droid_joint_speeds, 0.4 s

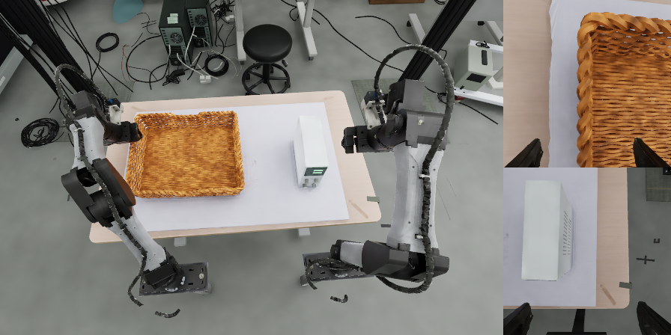R joints -13 77 97 -84 -7 -11, 272 -304 283, 45 1 -89, -1 -100 -2, 93. L joints 23 119 106 -57 14 18, 460 409 114, 40 -10 -91, 1 -99 12, 80. Camera -94 12 894, 46 -2 -89, -8 -100 -1

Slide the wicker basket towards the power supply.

[0.00, 0.00, 0.00, 0.00, 0.00, 0.00, 0.00, 0.00, 0.00, 0.00, 0.00, 0.00, 0.00, 0.14]
